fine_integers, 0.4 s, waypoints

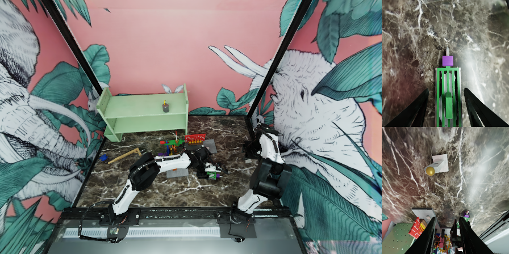R 298 -388 128, 8 17 -98, -100 2 -8, 39. L 226 -177 25, -7 -53 -85, -99 15 -1, 63. Camera -106 -46 891, 63 -2 -77, -1 -100 2
29822,-38787,12770,-20857,21040,876,3947,22566,-17677,2459,17387,-20379,5140,6280

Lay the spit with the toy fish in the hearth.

31397,-43512,12703,-22632,20860,380,4038,22112,-18733,2151,17488,-20226,4977,6338
